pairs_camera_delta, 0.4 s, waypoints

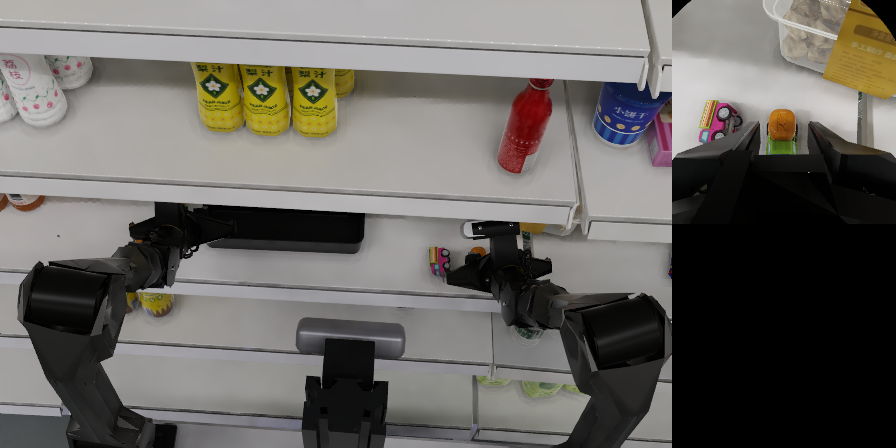R 237 55 1321, -9 -24 97, 99 -11 6, 37. L -225 -14 1329, 11 -32 94, -99 2 12, 28. Camera 1248, 0 -48 -88

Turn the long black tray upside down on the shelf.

R: position x=+0 y=+0 z=+0 rotation rx=+0.0 ry=+0.0 rz=-0.1 grip=-1 | L: position x=+6 y=-10 z=+54 rotation rx=-0.3 ry=-0.1 rz=+0.3 grip=-1
